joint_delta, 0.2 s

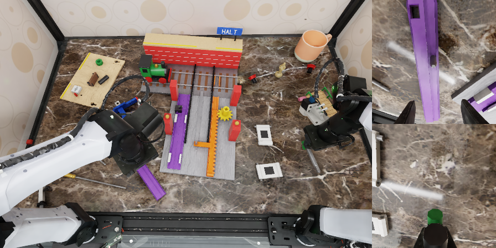R joints -12 85 53 -56 -1 -26, 237 -350 64, 2 4 -100, 23 -97 -3, 18. L joints -39 83 51 -56 0 -76, 180 155 60, 0 -2 -100, 60 -80 1, 55. Camera -3 5 702, 43 3 -90, 1 -100 -3

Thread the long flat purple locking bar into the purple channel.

R467504516510516548482 L509483500468495495501
